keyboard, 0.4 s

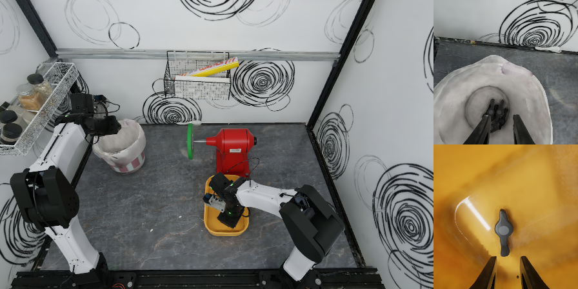R 56 843 341, -6 100 4, 50 -1 86, 27. L -398 654 641, 12 73 68, 98 -18 2, 26. Camera 883, 1 76 64, 100 -1 0

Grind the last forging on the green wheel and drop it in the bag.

R> f10 w1
